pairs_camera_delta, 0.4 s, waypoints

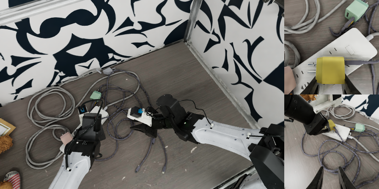R -32 115 707, -84 17 51, 12 -87 48, 29. L -217 146 754, -29 -8 95, 92 -28 26, 41. Camera 776, -1 -47 -88

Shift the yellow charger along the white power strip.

R: position x=+0 y=+0 z=+0 grip=+1 | L: position x=+5 y=-1 z=-3 rotation rx=-0.2 ry=+0.4 rz=+0.8 grip=-41
